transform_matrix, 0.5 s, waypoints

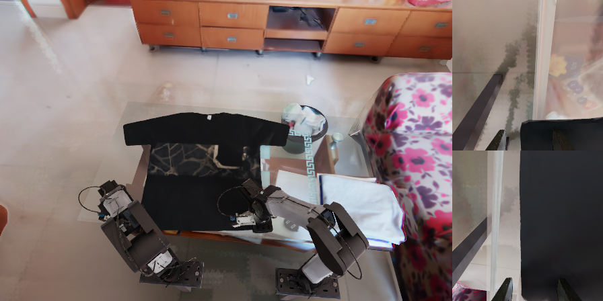R 183 -67 16, 0 0 -100, 99 15 0, 41. L 148 387 16, 0 1 -100, 100 0 0, 41. Camera -135 38 975, 56 4 -83, 7 -100 0
right matrix: -0.147 0.989 -0.001 0.183 0.989 0.147 -0.004 -0.067 -0.004 -0.001 -1.000 0.016; gripper: 0.041
left matrix: -0.001 1.000 0.005 0.148 1.000 0.000 0.012 0.387 0.012 0.005 -1.000 0.016; gripper: 0.041

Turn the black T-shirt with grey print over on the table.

right matrix: -0.129 0.991 -0.019 0.183 0.992 0.129 -0.014 -0.071 -0.012 -0.021 -1.000 0.010; gripper: 0.040
left matrix: 0.008 1.000 -0.013 0.147 1.000 -0.008 -0.015 0.383 -0.015 -0.013 -1.000 0.011; gripper: 0.040
